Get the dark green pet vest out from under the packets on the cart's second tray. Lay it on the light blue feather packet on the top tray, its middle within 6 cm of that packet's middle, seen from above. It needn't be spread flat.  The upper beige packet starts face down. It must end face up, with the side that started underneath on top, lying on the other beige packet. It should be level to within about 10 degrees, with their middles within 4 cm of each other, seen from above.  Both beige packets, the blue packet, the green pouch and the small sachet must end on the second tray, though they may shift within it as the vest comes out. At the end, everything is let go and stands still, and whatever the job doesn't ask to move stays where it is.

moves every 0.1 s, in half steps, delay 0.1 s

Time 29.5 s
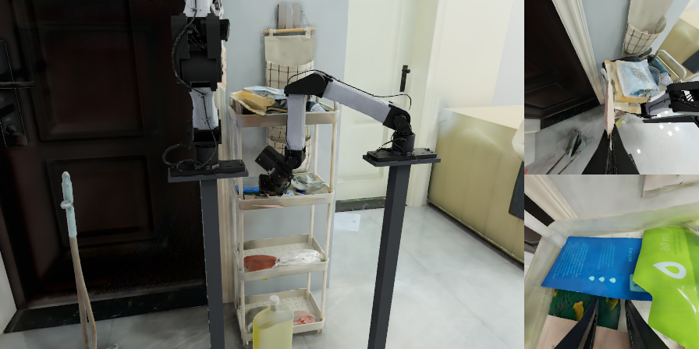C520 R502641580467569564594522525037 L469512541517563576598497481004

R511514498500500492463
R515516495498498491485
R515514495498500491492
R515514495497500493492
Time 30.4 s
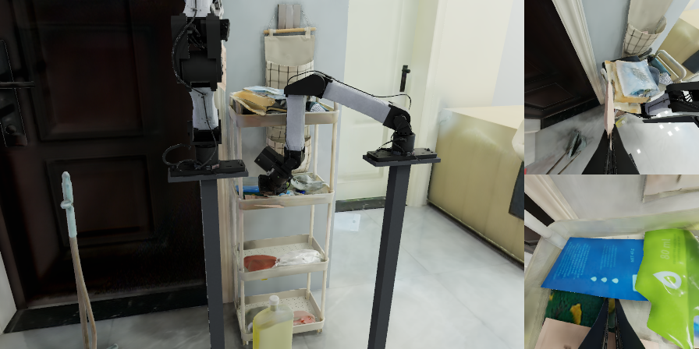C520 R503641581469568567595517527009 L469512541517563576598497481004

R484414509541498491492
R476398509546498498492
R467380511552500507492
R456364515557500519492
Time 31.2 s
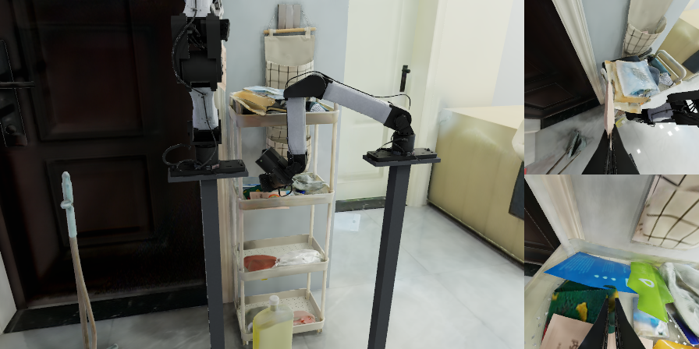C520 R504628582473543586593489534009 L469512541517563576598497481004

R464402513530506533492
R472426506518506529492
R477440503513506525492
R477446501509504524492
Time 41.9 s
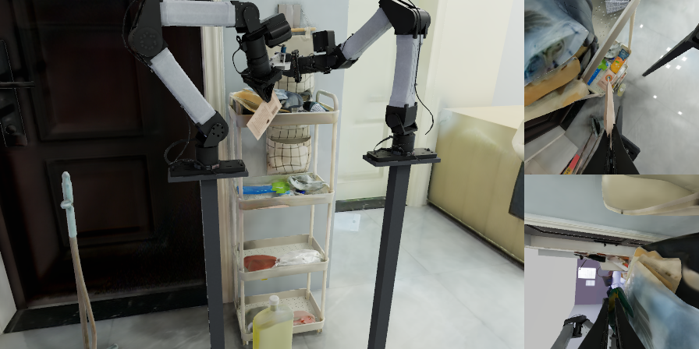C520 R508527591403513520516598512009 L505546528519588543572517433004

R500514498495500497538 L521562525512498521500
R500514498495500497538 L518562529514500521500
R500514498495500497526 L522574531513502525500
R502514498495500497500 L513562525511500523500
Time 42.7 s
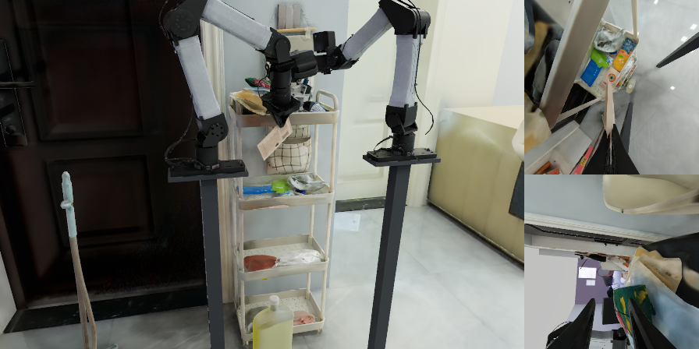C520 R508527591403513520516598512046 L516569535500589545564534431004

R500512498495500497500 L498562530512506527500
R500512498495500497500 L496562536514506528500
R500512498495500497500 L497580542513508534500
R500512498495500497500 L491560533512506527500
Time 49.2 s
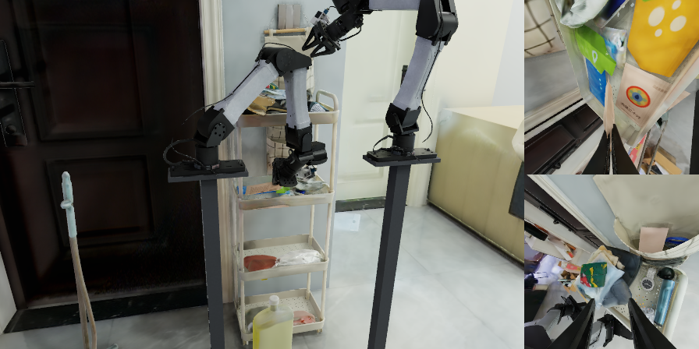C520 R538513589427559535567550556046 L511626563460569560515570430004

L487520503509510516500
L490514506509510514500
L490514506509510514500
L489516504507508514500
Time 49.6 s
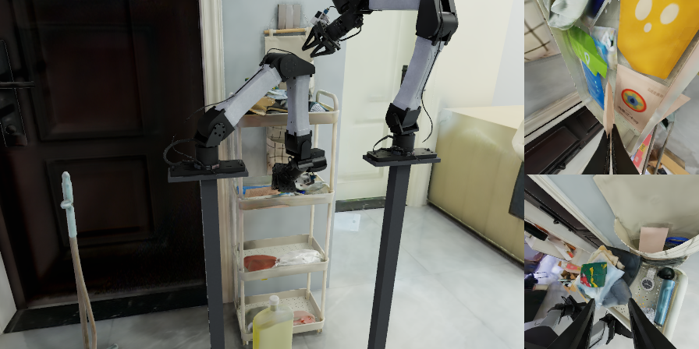C520 R538513589427559535567550556046 L510628563460567562511571431004

L489516504508506512500
L489514502504504511500
L490518500502504509500
L490522498502504509500
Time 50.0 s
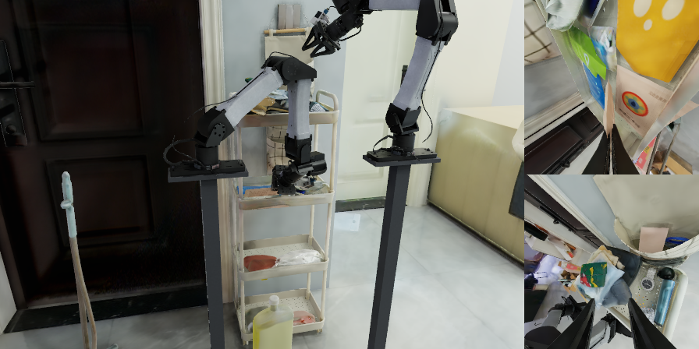C520 R538513589427559535567550556046 L510630564459564565508573433004

L491520496500504508500
L489518494500502508500
L490514492499502506500
L490514492499502506500
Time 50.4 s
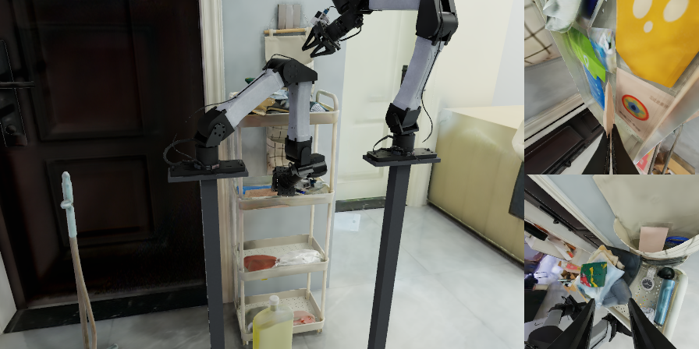C520 R538513589427559535567550555046 L510631565459563566507575434004

L490512492497502505500
L488512491497502505500
L490512492497502505500
L492510492
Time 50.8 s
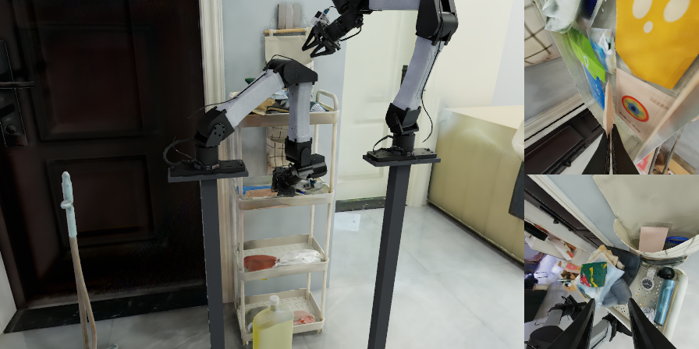C520 R538514589427559534567550555046 L510631565458562567506575434004

L492508492
L493506492
L495504493
L495504493
L495504495
L495504495
L495504495
L495504495
L495504495
L497504495
L497502497
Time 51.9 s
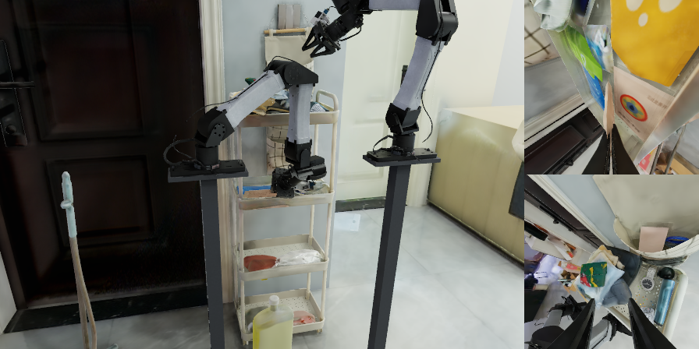C520 R538514589427559534567550555046 L509632565458561567504575434004

L498502498
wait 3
L500504498500500500507
L500508498
L500508498500500500514
L500506500500500500510
L503500505502500498505
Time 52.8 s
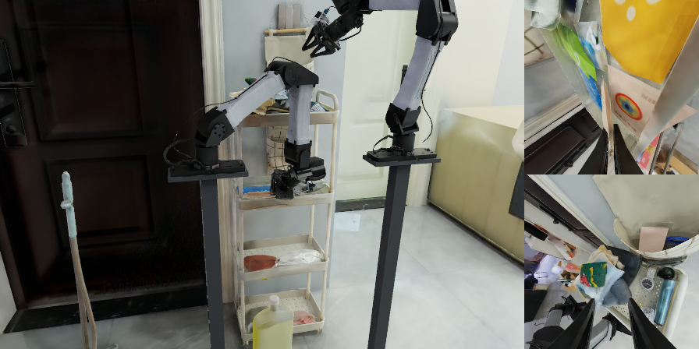C520 R538514589427559534567550555046 L509633563458563565505573432012

L503496507
L504488501
L505482495
L505474489
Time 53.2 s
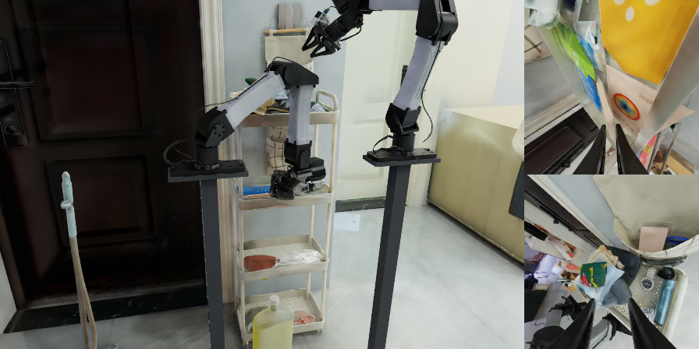C520 R538514589427559534567550555046 L509633563458564565506573432014

L506468483
L509462479
L512456482
L520440476505500497510
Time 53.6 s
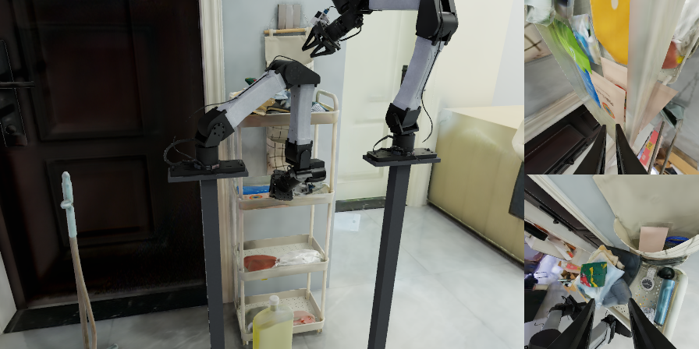C520 R538514589427559534567550555046 L508632559457563564502572431014

L524426473508498493510
L530410464510498492514
L531400462512496492509
L529392461514496491512
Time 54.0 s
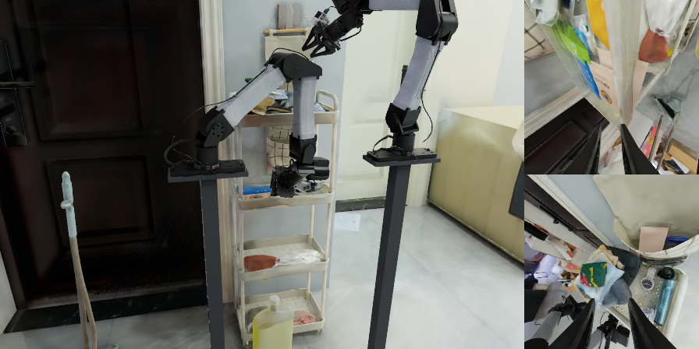C520 R538514589427559534567550555046 L510624551457565563500570429031

L525390462514494491508
L515414479514494493505
L509440496513494495500
L506462510513496495500
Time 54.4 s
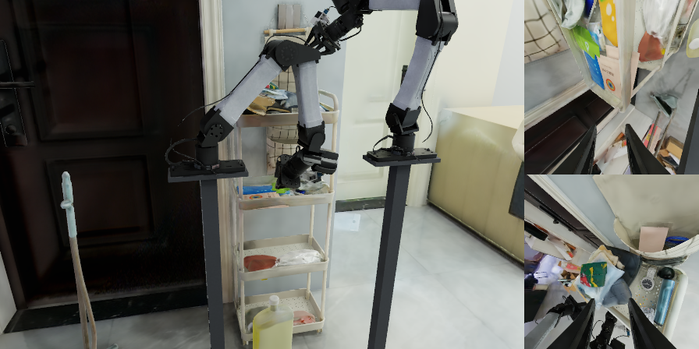C520 R538514589427559534567550555046 L512615544458565564501571429039

L511468517514496493500
L517468518514498491500
L517470518514500491500
L519470518512500490500
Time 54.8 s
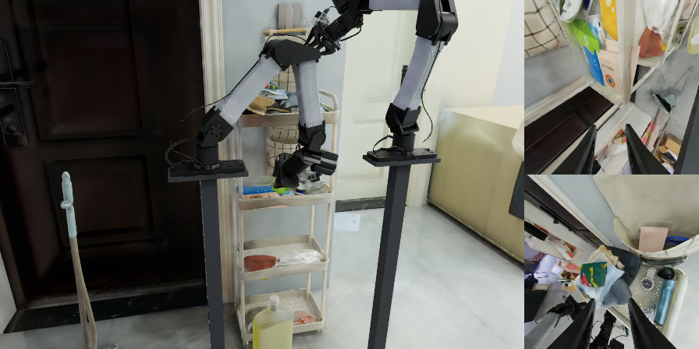C520 R538514589427559534567550555046 L511614543456564563502571429039

L517474518512502492500
L509484514509502496500
L502494509506500499500
L501500506
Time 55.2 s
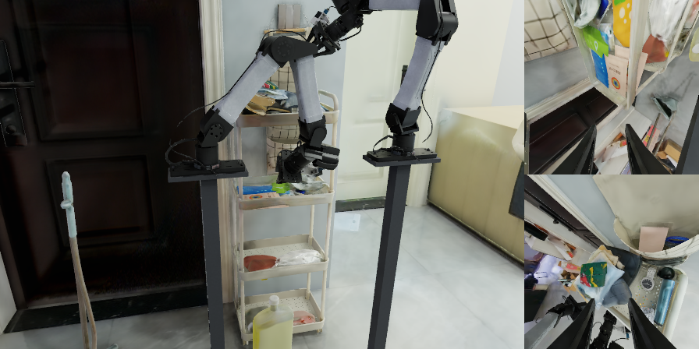C520 R538514589427559534567550555046 L513610545458563566504574432039

hold
hold
L502504500
L502504498
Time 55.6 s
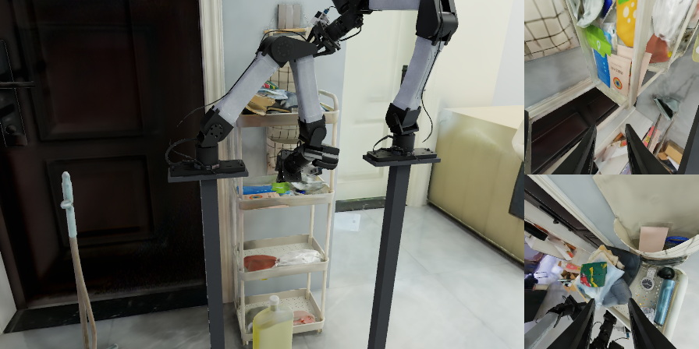C520 R538514589427559534567550555046 L513610546458562567505575434039

L502504498
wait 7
L498504498
L486524517495494493494
L474544535493488484494
L461560549488484479488
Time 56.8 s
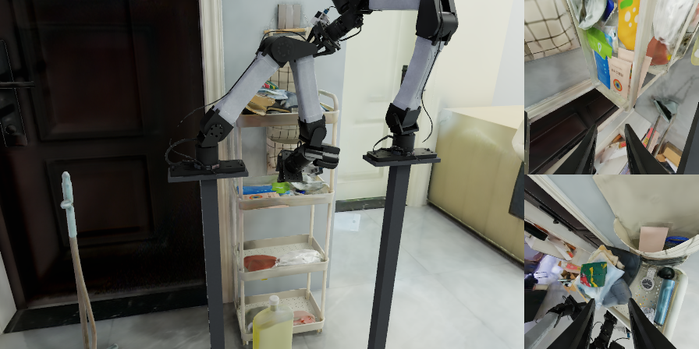C520 R538514589427559534567550555046 L513611547459563566508575434036

L458570550485482476488
L471574549486486472488
L481574549486488468488
L481572549486490468489
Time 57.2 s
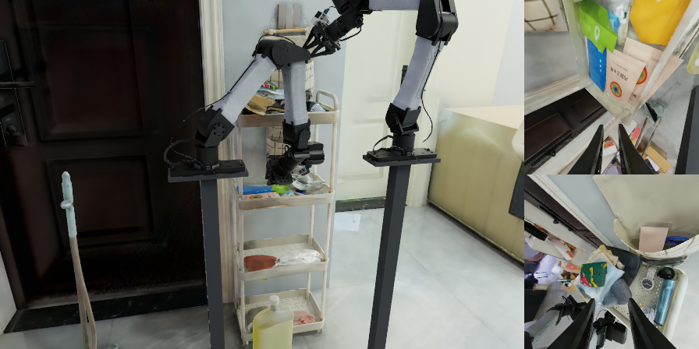C520 R538514589427559534567550555046 L504620556457570558525570434018

L483568548486492468491
L495550532489498475495
L502544527492502480495
L506540522495506485495
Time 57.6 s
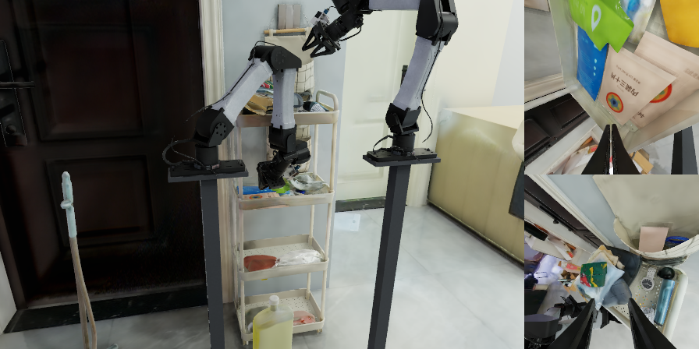C520 R538514589427559534567550555046 L499629564461577551540564434002

L506536518494506489500
L506532520497508493500
L509526523501508494500
L512524521503510497504
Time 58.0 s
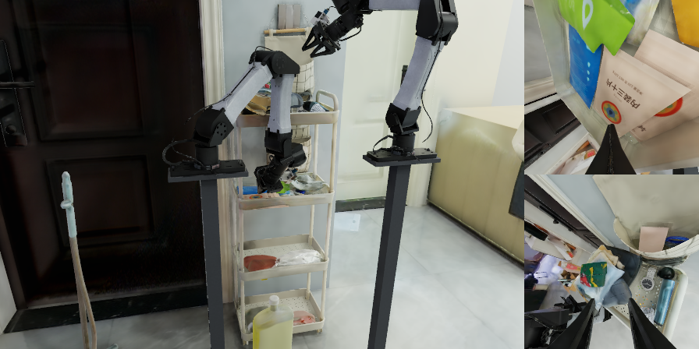C520 R538514589427559534567550555046 L498634566464578550541562433000

L509516514501510496500
L508514512501508496500
L508514510501506496500
L505516505
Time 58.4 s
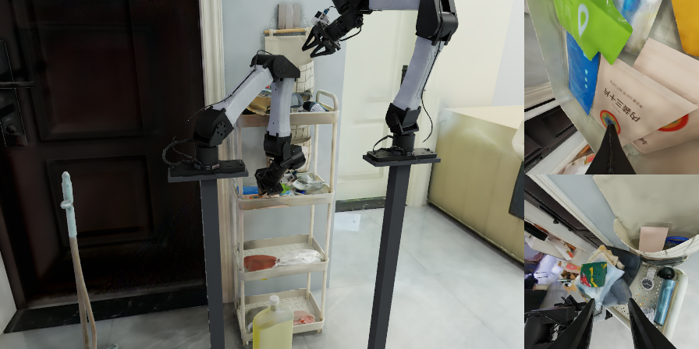C520 R538514589427559534567550555046 L499636568465578552540562433000

L503518503
L505518503
L507514506
L505510505
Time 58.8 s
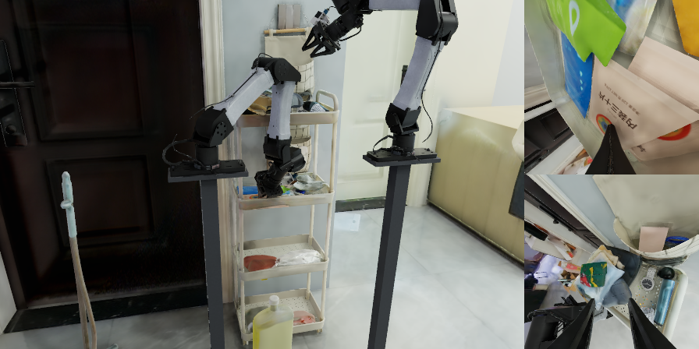C520 R538514589427559534567550555046 L499639568465578552540563433000

L505508503
L503508503
L504506501
L504506501
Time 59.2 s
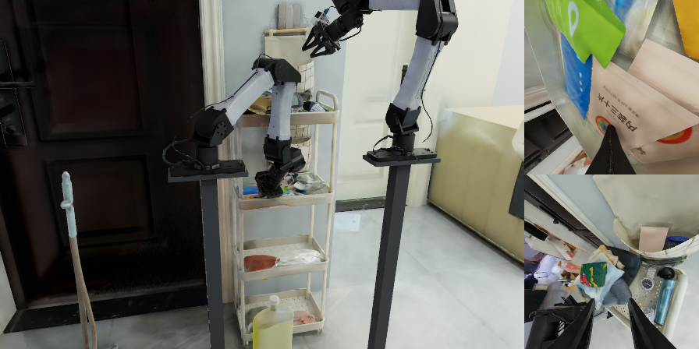C520 R538514589427559534567550555046 L499639568465578552540563433000

L504506501
L502506498
L503506497
L501506496
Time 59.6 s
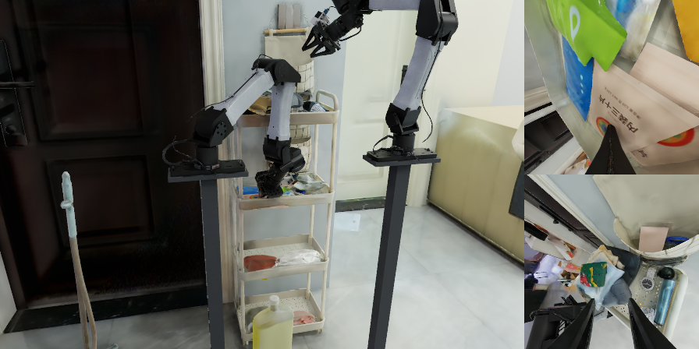C520 R538514589427559534567550555046 L499639569466578553539563433000

L501504494
L501504496
L501504496
L501504496
L501502496
L501502496
L502504492
L502506490496500499500
L501506486494498499500
L502506482494496499500
L503506478493496496500
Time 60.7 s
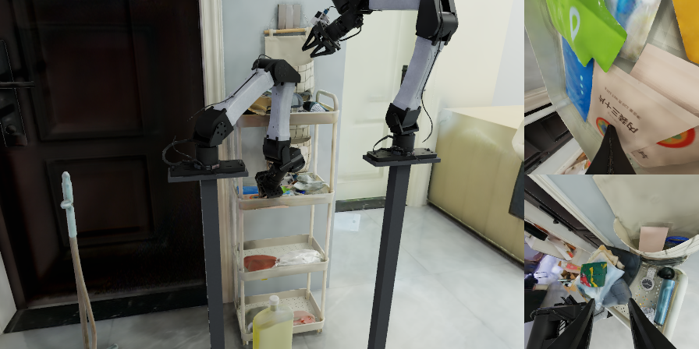C520 R538514589427559534567550555046 L499639569466578553539563433000

L503504476493494496500
L502504474491494496500
L502504470488494497500
L503504466486496497500
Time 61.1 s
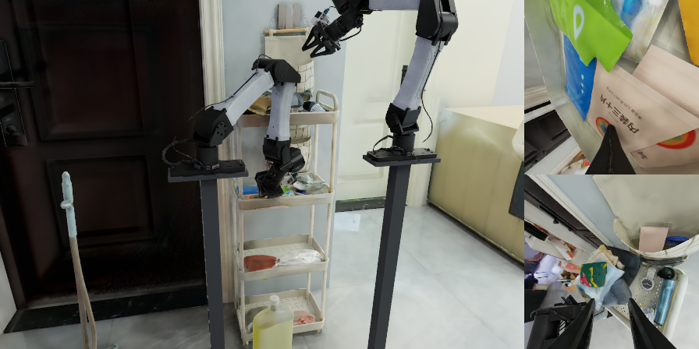C520 R538514589427559534567550555046 L499639569466578553542563435000

L504504462484496497500
L504504462486498499500
L503504466486498499500
L503504468486500499500
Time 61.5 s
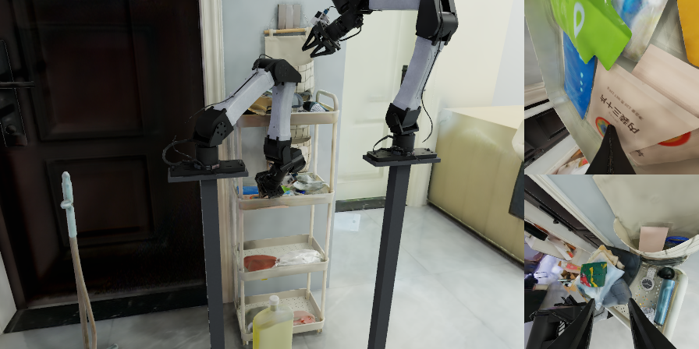C520 R538514589427559534567550555046 L499639568466578553544563436000

L502504470486500499500
L502504470486500499500
L502504472486500499500
L502504474486500499500
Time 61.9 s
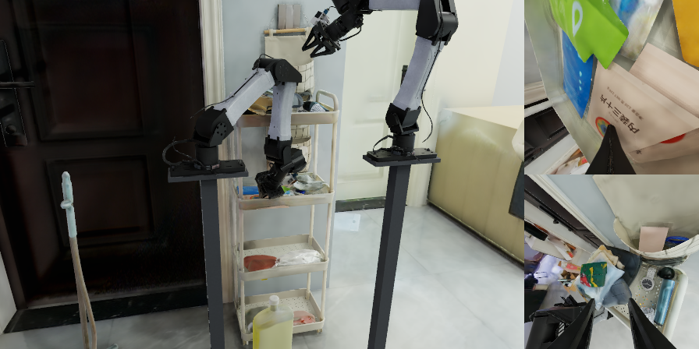C520 R538514589427559534567550555046 L500639567466579551544562435000

L500504480488500499500
L499504485492500498500
L498504489
L498504491
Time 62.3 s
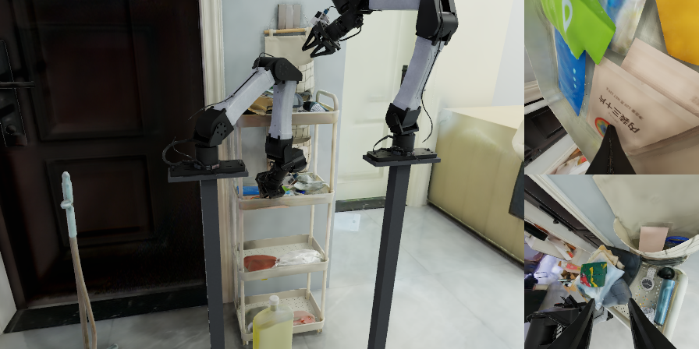C520 R538514589427559534567550555046 L500639565466581548545559433000

L497504493
L499504494
L499504494
L497504493
L499504496
L497504495
L497504495
L499504496
L499504496
L499504496
L499492496
L499480496
L499470494498502502514
L500458500503502503505
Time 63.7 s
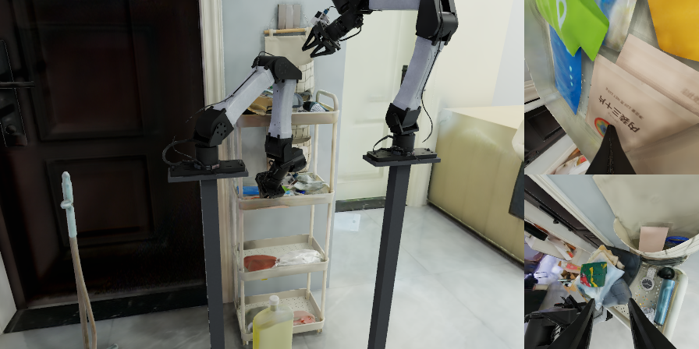C520 R538514589427559534567550555046 L500639563467583546546556431002

L508440500512506511506
L514428491516512520500
L525410489525518528519
L528400484528522533514
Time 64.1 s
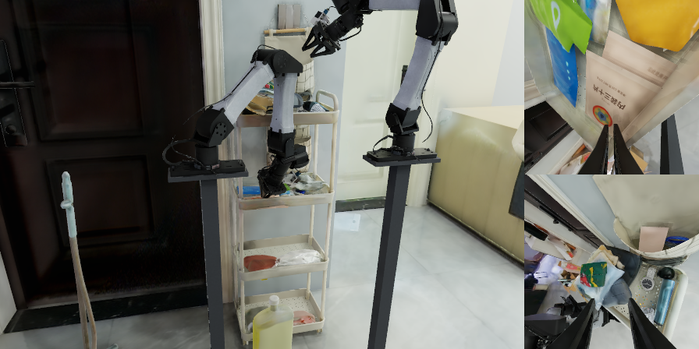C520 R538514589427559534567550555046 L502634558468584544540554426012

L523396480531522537521
L519392478532522540514
L517382489540520541521
L525376499544522540514
